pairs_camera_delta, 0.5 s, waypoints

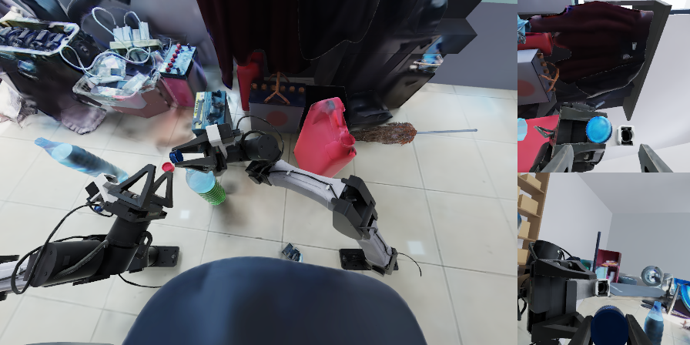R -173 -34 373, -84 15 -53, -28 -94 18, 29. L -209 3 356, 38 -91 17, -3 -20 -98, 57. Camera 725, -1 -38 -92

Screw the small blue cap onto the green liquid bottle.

R: position x=-1 y=-11 z=-7 rotation rx=-2.2 ry=-1.6 rz=+3.6 grip=-6 | L: position x=+0 y=+0 z=+0 rotation rx=+0.0 ry=+0.1 rz=+0.0 grip=-1
